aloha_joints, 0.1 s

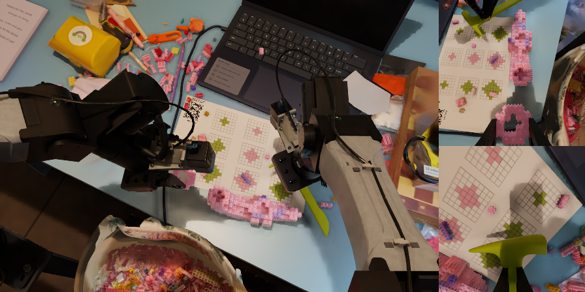R joints 26 112 81 -51 -3 -24, 354 -132 45, 11 11 -99, 76 -65 1, 9. L joints -40 85 57 -32 18 28, 241 38 114, 17 -54 -82, -96 -29 -1, 35. Camera 87 -107 736, 34 16 -93, 43 -90 0
[-0.704, 1.487, 0.997, -0.551, 0.309, 0.487, 0.38, 0.450, 1.957, 1.418, -0.882, -0.051, -0.413, 0.10]

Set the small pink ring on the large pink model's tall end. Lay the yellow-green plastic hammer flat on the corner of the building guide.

[-0.733, 1.532, 1.014, -0.535, 0.300, 0.457, 0.31, 0.460, 2.001, 1.396, -0.852, -0.055, -0.420, 0.04]
